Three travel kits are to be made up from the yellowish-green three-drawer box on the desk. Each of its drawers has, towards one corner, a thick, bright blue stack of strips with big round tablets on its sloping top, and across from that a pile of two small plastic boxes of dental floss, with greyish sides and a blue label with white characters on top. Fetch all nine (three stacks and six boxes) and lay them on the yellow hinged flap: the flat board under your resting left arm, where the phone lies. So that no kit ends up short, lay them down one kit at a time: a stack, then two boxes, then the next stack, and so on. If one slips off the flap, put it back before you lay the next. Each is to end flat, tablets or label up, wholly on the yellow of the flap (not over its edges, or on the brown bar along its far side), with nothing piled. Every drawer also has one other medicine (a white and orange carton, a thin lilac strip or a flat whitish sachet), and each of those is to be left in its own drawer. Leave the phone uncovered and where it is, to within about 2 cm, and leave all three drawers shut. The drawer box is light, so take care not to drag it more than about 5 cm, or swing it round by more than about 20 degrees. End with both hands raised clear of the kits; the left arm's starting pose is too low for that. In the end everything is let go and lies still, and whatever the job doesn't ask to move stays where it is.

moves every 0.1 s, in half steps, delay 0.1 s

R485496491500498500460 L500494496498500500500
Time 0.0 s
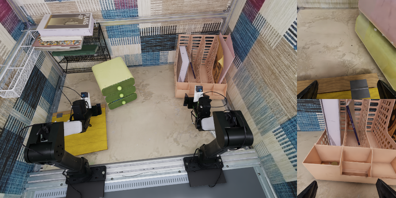C557 R562699391500529596600502500091 L406708380489555583599505511092

R467490480498496500460 L499490490494498500500
R444482468498494500474 L497478486492498499500
R430476463500494500494 L497464486492496497500
R436482464498498502500 L497462488492496497500
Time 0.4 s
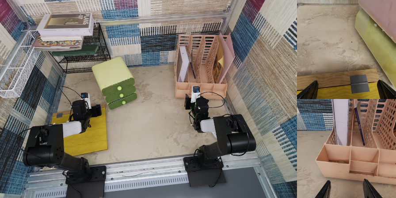C557 R555696388495529596600501505048 L406708377489558580599505510092

R440490464494500500500 L499458490492496497500
R442492466494502500500 L497460486490496497500
R438488468496500500500 L497460482490494497500
R461490481 L495468488492494499500
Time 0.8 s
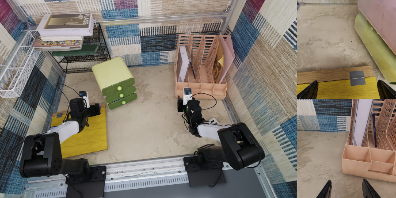C557 R542693382489529595599501511047 L406703375489561578599504511092

R461482489500504500500 L497468486492494499500
R448472493502502502500 L497466484490494497500
R425462489504496504500 L499454482492494497500
R444468494506498504500 L499456490496494498500
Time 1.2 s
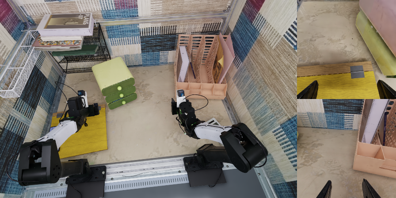C557 R532692378485531594599501515047 L406699372488566575599504512092

R448474497504500504500 L499460486494494500493
R442480498502500502500 L501464480490494499493
R420474497502494502500 L503458478490494499495
R440474500 L503458484494494500500
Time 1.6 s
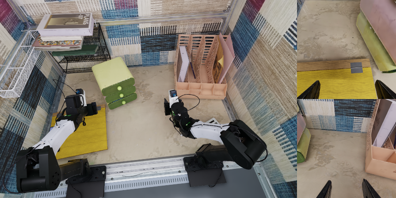C557 R521689376480530593598501520047 L406695370487569572599504514085

R444478500502498502500 L503460482492492497500
R438482500502498502500 L503464478488492497500
R418480498502494502500 L504458474488492497500
R436480502 L503460480492492499500
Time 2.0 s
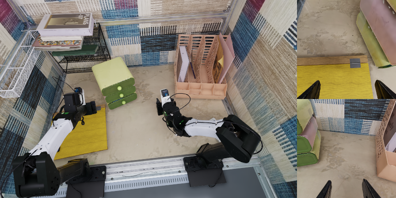C557 R509687375475529592597501525047 L407690367487572568599504516085

R438480502502496504500 L504462476490492499500
R436482502502496504500 L506462474488492499500
R416480500502494502500 L506456470488492497500
R430482499502494502500 L504460476492492499500
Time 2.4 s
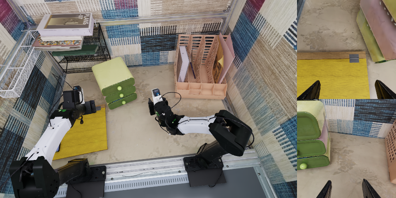C557 R498685375471529591595502530047 L408686364486576563598504517085

R432482499502494502500 L506462470490492499500
R430484499502496502500 L508462468488492499500
R414484500500494502500 L508454464486490499500
R430486499500494502500 L506460472490490499500
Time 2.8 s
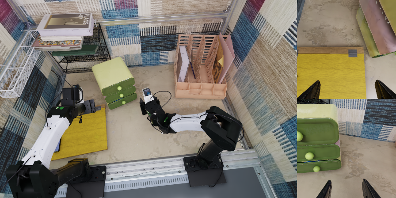C557 R486683374466528590594502535047 L409681361486580559598504519085

R434486500500494502500 L504462468488490499500
R440488498500494500500 L504468466488492499500
R432488497500494500500 L506466468488492499500
R438490496500494500500 L506470472490492499500
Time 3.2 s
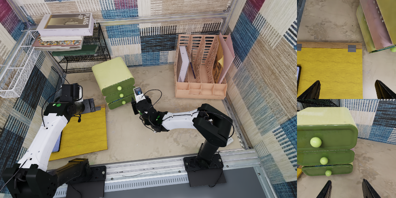C557 R475681374461528588592503540047 L411676357485583554598504521085

R452492499 L504476474492492499500
R462496499500498500500 L501482478492494501500
R468496500 L499482482494494502500
R472496498500498500500 L499480486496494502500
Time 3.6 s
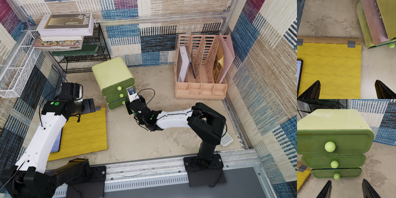C557 R468680374459528587591503542047 L412674354485585550597504523085

R474494498 L499482490496494502500
R474494498 L499484490496496502500
R474494498502498502500 L499484492
R474496498 L501484492496496502500
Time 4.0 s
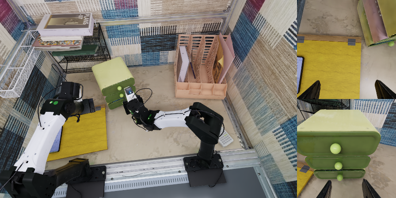C557 R464680373457528586590503544047 L412672353485586549597504524085

R480496501 L500486494
R482492501 L498488496
R486490499 L496492498
R488492499 L496490500
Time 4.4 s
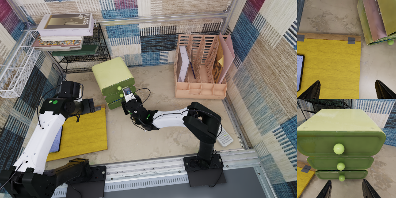C557 R463680373457528586590503544047 L413672352485587547597504524085

R490492499 L496490500
R490492499 L496490502
R492494499 L498492502
R496496500 L498494500
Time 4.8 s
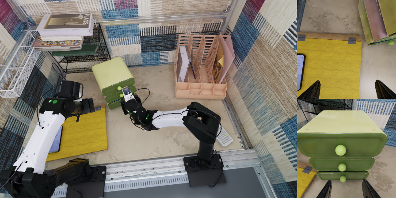C557 R462679373457527586590503544047 L413671352484587547597504525085

hold
hold
hold
hold
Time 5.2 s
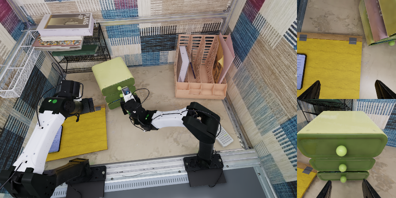C557 R461679373457527586590503544046 L412671352483587547597505525085

R489500511
R478500523
R465500540500498500500
R460502551
R462504554
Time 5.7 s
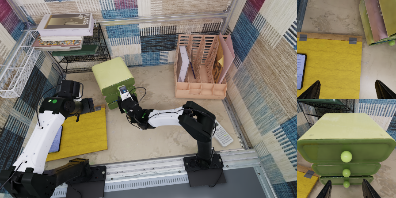C557 R458679375457526586590504544046 L412671352483587547597505525085

R468506554496496496500
R479510543496496494500
R484512535496496494500
R493514522496496494500
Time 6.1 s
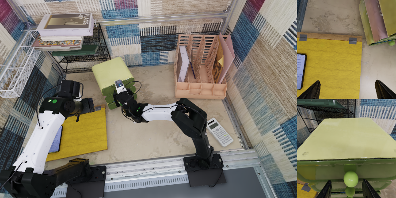C557 R451677384457525587590506543046 L412671352483587547597505525085

R497514512496496494500
R502514506498496494500
R502510504498496494500
R502510506498496494500
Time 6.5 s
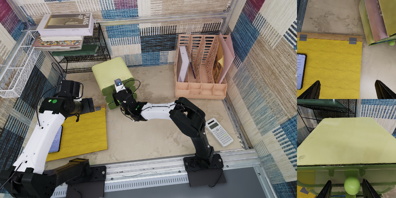C557 R450678386456526586590505544046 L412671352483587547597505525085

R504510506498498494500
R504508504
R502506502
R500502500500498498469
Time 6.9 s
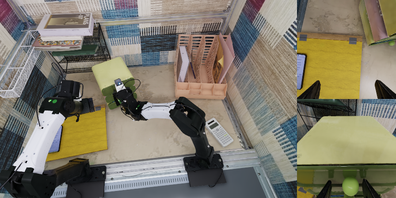C557 R450679386456527586590504544046 L412671352483587547597505525085

R500500500500498500469
R500500500500500500483
R498500498500500502492
R498500498500500502492
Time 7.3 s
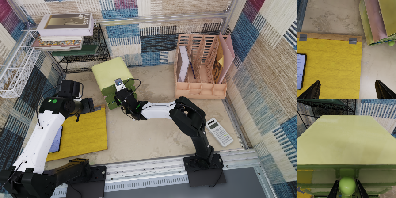C557 R451679387457527586590503544023 L412671352483587547597505525085

R500500500500500502492
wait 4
R507500486
R516498471
R530498446
R543498423
R541498427
R543498427
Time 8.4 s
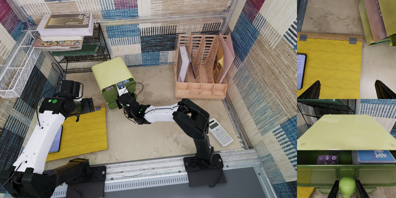C557 R454679380456526586589503545023 L412671352483587547597505525085

R547498425
R549498421
R552498417
R552496419
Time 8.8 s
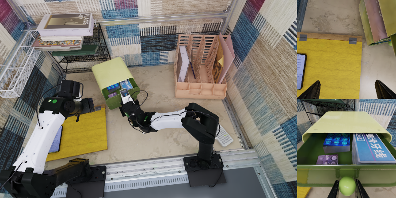C557 R460679369456526586589504545023 L412671352483587547597505525085

R551496421498504498490
R553496421
R554496419
R542496439
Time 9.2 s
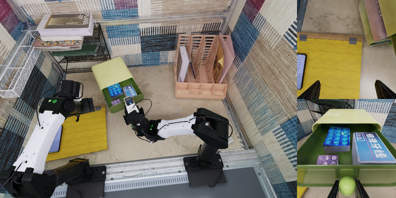C557 R466679357456526586589504545023 L412671352483587547597505525085

R537496450
R533494456
R530494464
R524494474
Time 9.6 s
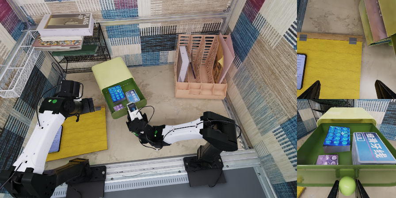C557 R470679350456527586589504545023 L412671352483587547597505525085

R517494485 L518498505500496498506
R517494489 L534496508500492498506
R517494491502500498528 L559492516500488498500
R515494491502500498528 L567492517498482498500
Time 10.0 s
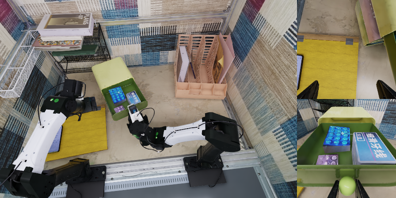C557 R471679348456527586589504545027 L417669353485586548597503524090

R515494491502502500519 L559494512498480500500
R510490495 L555494510498476500500
R510496499 L554496508496476502500
R510500503 L561494510496476502500
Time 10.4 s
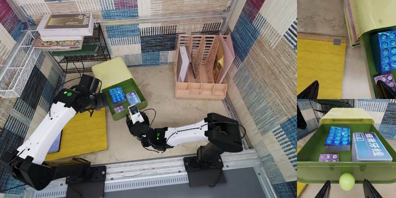C557 R472678347455526586589504545050 L430667357487587548596499528090

R506504502 L540498505496478504500
R509502493 L540500503496478506500
R513500483 L542498503496480506500
R518500475 L562496508496482506500
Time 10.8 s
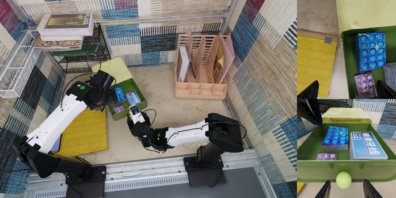C557 R473678346457526586590503544050 L441665360486587547594497534090

R515498479 L544500505496484506500
R527502484498494500500 L542500505495484508500
R541508489496488498500 L544500505495484508500
R551510487496480498500 L557496510495484508500
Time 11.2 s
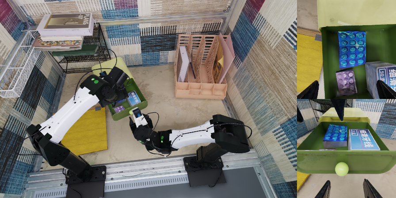C557 R477678343455526586589503546050 L453663363486587547593495538090

R556510496494474498500 L550502507495486508500
R554514502494470496500 L528506502495486510500
R546514505496470496500 L508508495495488512500
R530516500496470494500 L495508492495490514500
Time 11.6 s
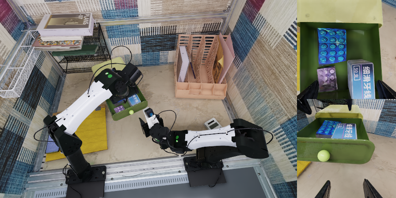C557 R489679343449528581585505552050 L464661366487588546591492541090

R518516495496472494500 L489512491495492514500
R512516495496476494500 L483514491495494514500
R510514495496478494500 L483514491495496514500
R508512497498482494500 L484514493495498514500
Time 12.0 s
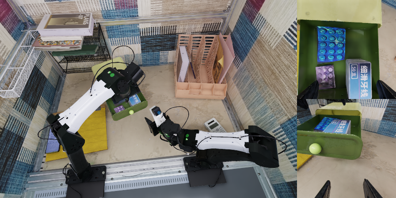C557 R495680344442529576580505559050 L465661366485588546590492544090

R504510496498484496500 L484514493495498514500
R502510496498484496500 L488512495497498512500
R504510496498486496500 L492508495497498508500
R506508496498486496500 L494504498
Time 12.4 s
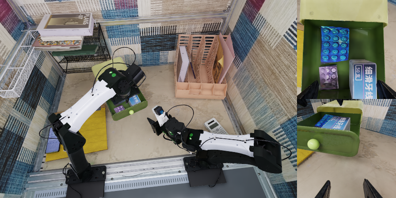C557 R498681344439530573578504563050 L464662365481588544590497544090

R504508496498486498500 L496502500
R500508496498488498500
R494508496498490498500
R492506493498492498500
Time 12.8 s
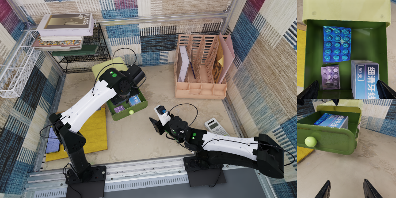C557 R500682344438531572576504564050 L463662365479588544589499545090

R492504495500494498500
R492502497
R494502500
R494502500
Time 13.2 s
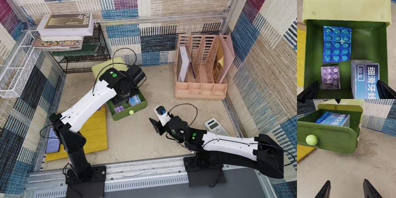C557 R500682344437532571575504566050 L463662365479588543589499545090

R494500500
hold
R498496502
R500494502
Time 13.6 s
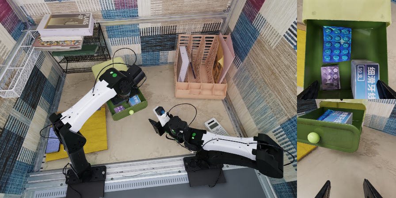C557 R499683343436533569574503567050 L463662365479588543589499545090

R500494502
R500496502
hold
hold
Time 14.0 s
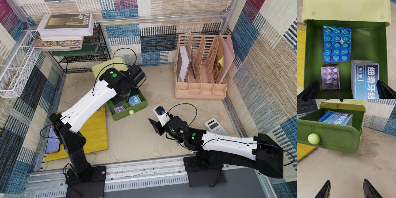C557 R499683344435532569574503567050 L463662365479588544589499545090

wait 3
L487500515500500502500
L472500532
L457500549498500506500
L452500555497502508500
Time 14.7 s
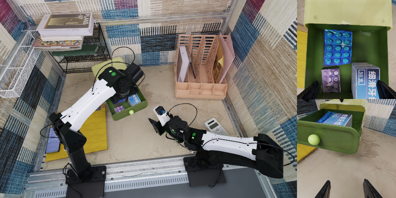C557 R499682344435532569574504567050 L461662368478587543589499546090

L461500549497504508500
L470502536496506506500
L478502527496506504500
L483502521498506504500
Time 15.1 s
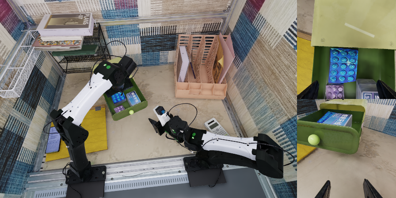C557 R499682344435532570574504567050 L454662376474587542588502548090

L485502517498506504500
L487502515498506502500
L489502517
L491502517498504500500
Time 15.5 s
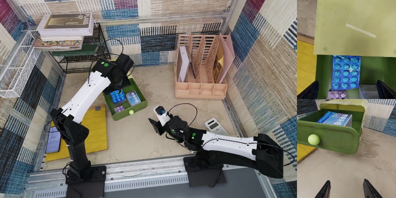C557 R499682344435532570574504567050 L451662378473587542588504547090

L493500516
L493502516498502500500
L493502510
L496502506
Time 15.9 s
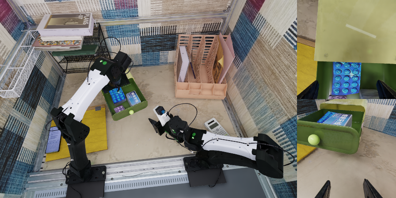C557 R499682344435532570574504567050 L449662381473587542588504547090

hold
L500504498
L500504496
L500504496
L500504498
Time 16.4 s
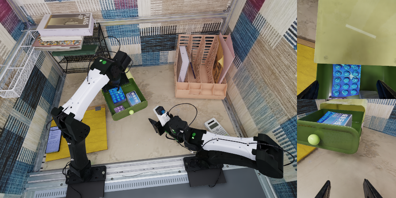C557 R499682344435532570574504567050 L449662382473587542588504547090

L498504498
L498502498
hold
hold
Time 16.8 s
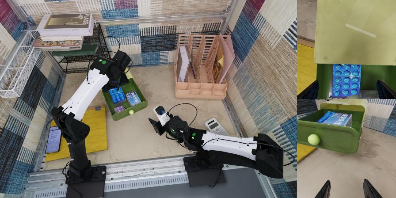C557 R499682344435532570574504567050 L449662382474587542589504546090

hold
hold
L500514498494500504500
L498526498488500505500
L502546504488500505500
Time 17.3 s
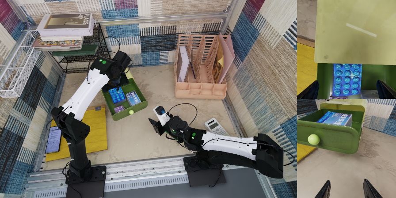C557 R499682344435532570574504567050 L449663381473587540589506546090

L505558512492500501500
L505566510
L505572512
L505560510
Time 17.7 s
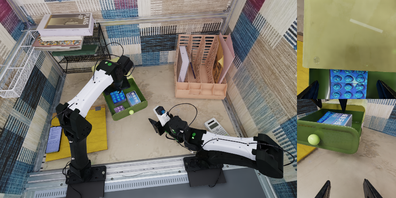C557 R499682344435532570574504567050 L448674381470589533588513545090

L503538508508500495500
L504510506510500495500
L502490504510500495500
L500486500508500497493
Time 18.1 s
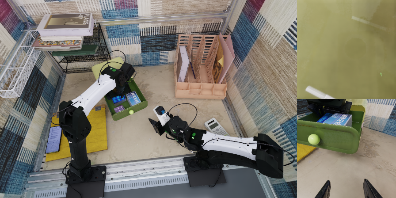C557 R499682344435532570574504567050 L448684382469590531588515545090

L498486498506500496493
L498486496506500496500
L496484496
L496486496
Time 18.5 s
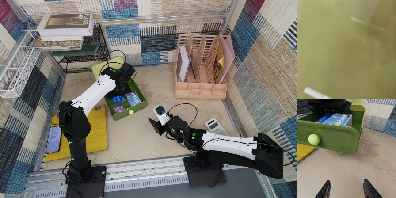C557 R499682344435532570574504567050 L449684382470590532588513545084

L496484494
L496486496504500498460
L498486500504500498460
L500492502502500498460
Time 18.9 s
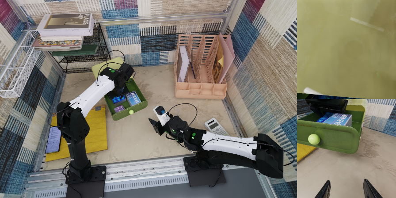C557 R499682344435532570574504567050 L448682381470589534588512545067

L500500502500500500460
L500500502500500500460
L502500502500500500460
L504490494
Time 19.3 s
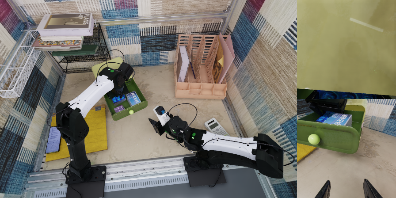C557 R499682344435532570574504567050 L448682381471589534588512545066

L507478486
L512456477502498500490
L514434469504498498490
L514400471516498495490
L508376470523498492490
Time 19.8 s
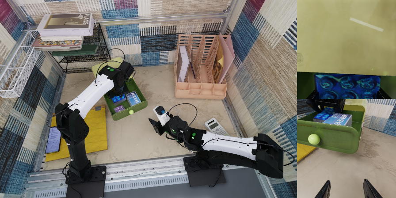C557 R499682344435532570574504567050 L449677379472589534589511545066

L472396466522484493490
L443424460516472497490
L433462459508470501490
L423490459502466504490
